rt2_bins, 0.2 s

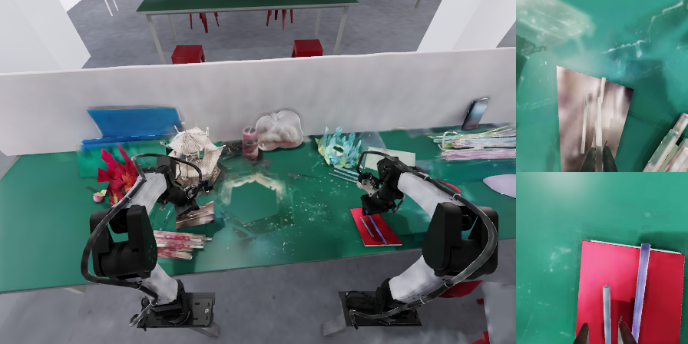R 303 -333 68, 10 7 -99, 23 -97 -4, 19. L 319 292 85, 16 -33 -93, -91 -41 -1, 3. Camera -117 60 825, 63 1 -78, 0 -100 -1

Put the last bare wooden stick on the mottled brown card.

0 128 128 128 128 129 128 203 126 133 119 129 130 125 255
